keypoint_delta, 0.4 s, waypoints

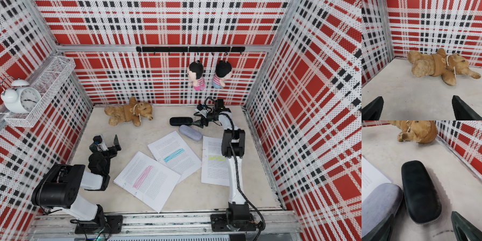R 102 841 698, -88 43 20, 23 1 97, 78. L -386 751 481, -18 4 98, 98 -4 18, 92. Camera 899, 1 78 63, 100 -1 0

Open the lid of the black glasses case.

R486525504499500519506494508
